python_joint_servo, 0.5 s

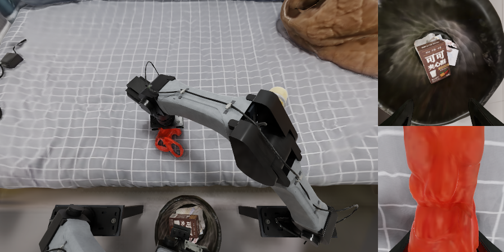R joints 54 140 117 -61 8 49, 312 76 566, 18 -1 -98, 8 -100 2, 60. L joints -109 144 45 18 -1 -7, -93 33 340, -3 -15 -99, -98 22 -1, 70. Camera 57 -3 1113, 41 1 -91, 0 -100 -1
right.servo_j([0.941, 2.440, 2.042, -1.068, 0.146, 0.849])
right.gripper.move(0.060)
left.servo_j([-1.911, 2.512, 0.784, 0.313, -0.022, -0.122])
left.gripper.move(0.070)

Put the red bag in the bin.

right.servo_j([0.938, 2.357, 2.134, -1.236, 0.146, 0.815])
right.gripper.move(0.054)
left.servo_j([-1.861, 2.105, 0.675, 0.026, -0.027, -0.244])
left.gripper.move(0.071)
